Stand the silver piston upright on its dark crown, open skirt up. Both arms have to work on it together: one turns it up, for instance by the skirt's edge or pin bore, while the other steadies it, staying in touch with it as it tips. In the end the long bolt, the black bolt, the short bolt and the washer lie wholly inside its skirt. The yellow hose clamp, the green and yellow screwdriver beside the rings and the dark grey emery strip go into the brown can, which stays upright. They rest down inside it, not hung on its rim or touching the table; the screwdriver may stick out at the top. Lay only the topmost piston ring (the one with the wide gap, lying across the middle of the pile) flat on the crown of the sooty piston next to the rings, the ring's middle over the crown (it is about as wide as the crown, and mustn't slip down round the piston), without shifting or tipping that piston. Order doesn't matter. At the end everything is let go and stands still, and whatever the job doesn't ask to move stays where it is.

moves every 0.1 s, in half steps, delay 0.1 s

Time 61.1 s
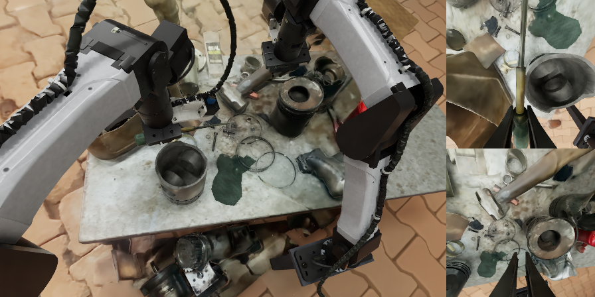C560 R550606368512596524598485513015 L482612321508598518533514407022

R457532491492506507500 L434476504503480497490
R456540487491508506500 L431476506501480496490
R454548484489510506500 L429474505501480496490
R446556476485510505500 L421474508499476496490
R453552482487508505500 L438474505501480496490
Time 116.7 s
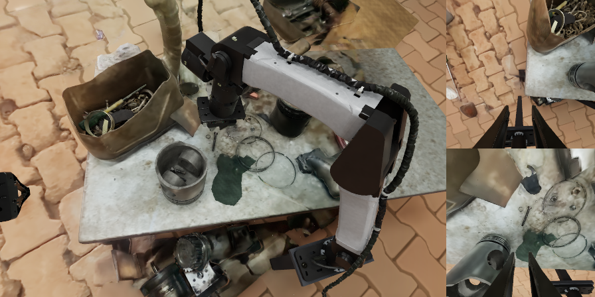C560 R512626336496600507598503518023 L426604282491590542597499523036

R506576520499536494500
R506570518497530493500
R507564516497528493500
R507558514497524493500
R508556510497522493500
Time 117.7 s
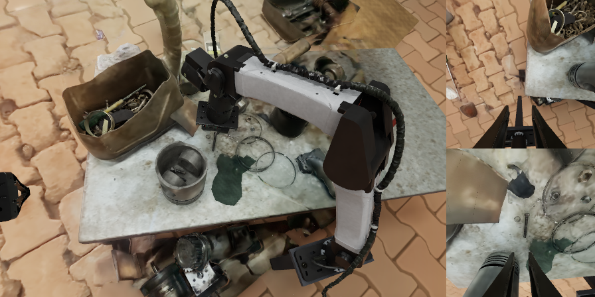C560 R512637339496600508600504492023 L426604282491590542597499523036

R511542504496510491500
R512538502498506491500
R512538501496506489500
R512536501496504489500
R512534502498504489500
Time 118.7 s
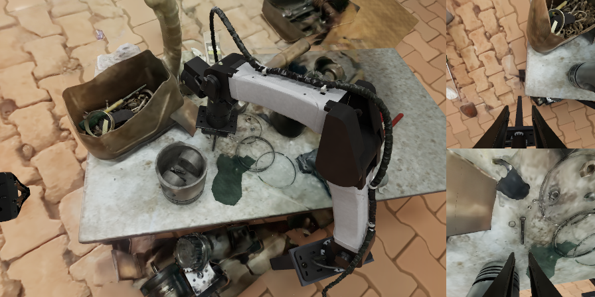C560 R513642340501600507599500487023 L426604282491590542597499523036

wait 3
R503518507
R506534511
R506534511
R502536509
R496528509
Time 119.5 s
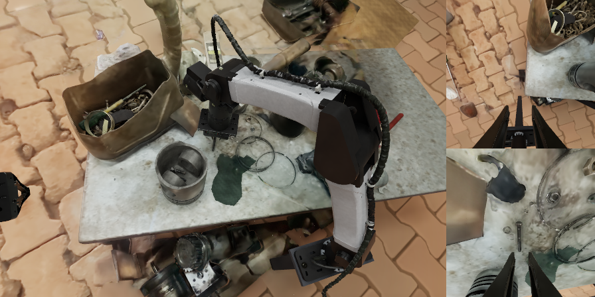C560 R515647341502600506599499485023 L426604282491590542597499523036

R492526507
R494518507
R495516505
R495514503
R495516503
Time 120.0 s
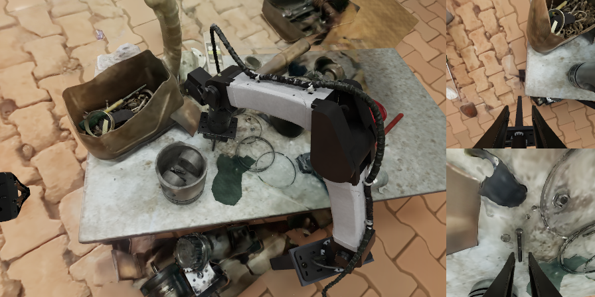C560 R515651342502600507599499485023 L426604282491590542597499523036

R497520503
R497520503
R498514502
R498508502
hold
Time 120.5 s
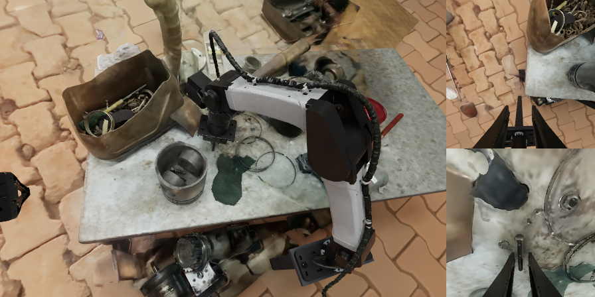C560 R515655342502600507599499485023 L426604282491590542597499523036

hold
hold
R498500502500496502485
R498500502500496502485
R498500500500496500493
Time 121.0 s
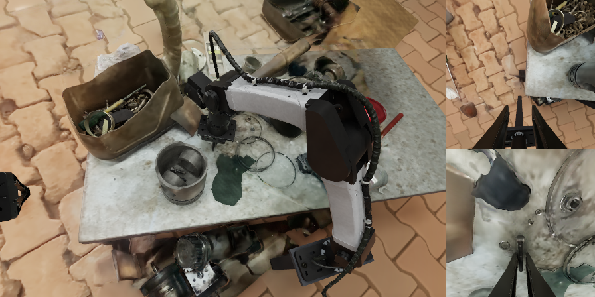C560 R515655342501600507599500486012 L426604282491590542597499523036

hold
hold
hold
hold
hold
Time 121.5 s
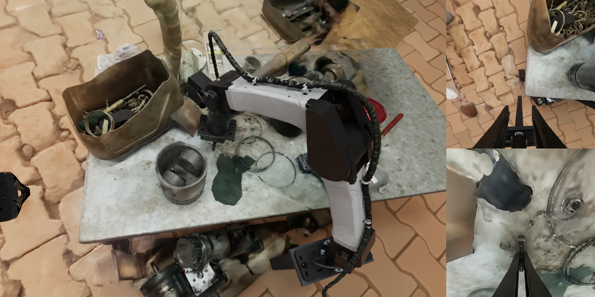C560 R515655343501600507599500487010 L426604282491590542597499523036

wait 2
R511478494
R523456488
R533426480500490500500
R540396474500480500500
R525362469505466505500
R508346461507456508500
R490346449505450505500
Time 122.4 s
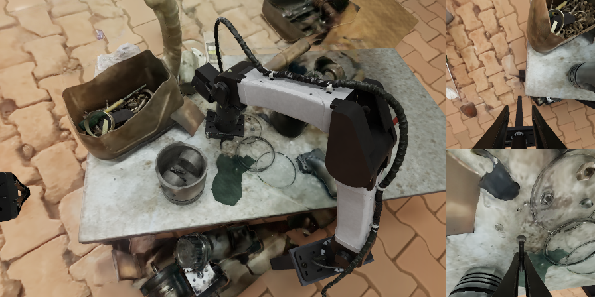C560 R520644340501600507600499497010 L426604282491590542597499523036

R474350441503446503500
R457356432503444503500
R457360425502444502500
R455372415502444502500
R452384410500446502500
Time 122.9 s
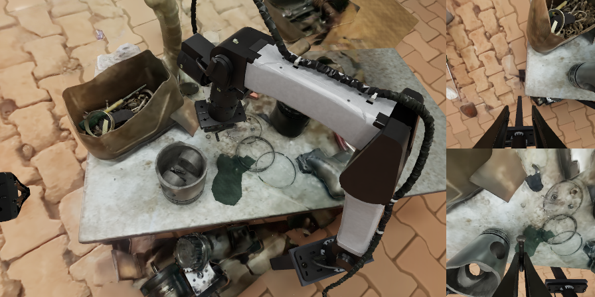C560 R511619331496599511595501530010 L426604282491590542597499523036

R452428408498450498500
R454468410497456495500
R460500420495462493500
R459524434497466495500
R454534447500466502500
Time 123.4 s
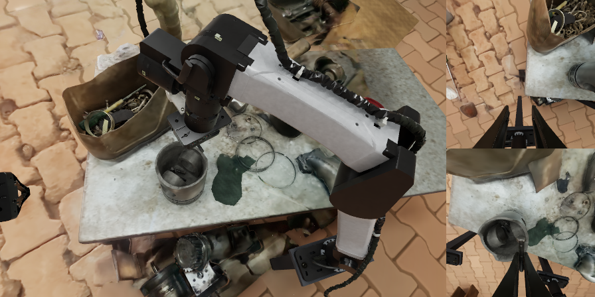C560 R500608316493599510583500556010 L426604282491590542597499523036

R458534458501470504500
R463544474503472507500
R464546488504474511500
R472550498502480511500
R473542502503488513500
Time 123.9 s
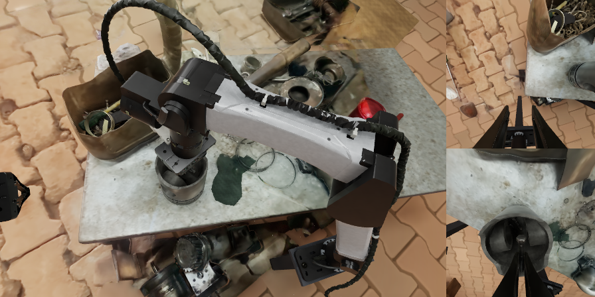C560 R495622308497600507570497571010 L426604282491590542597499523036

R471530504505492517500
R472524504505496517500
R472514504503498515500
R474494505503498515500
R477492503503498515500
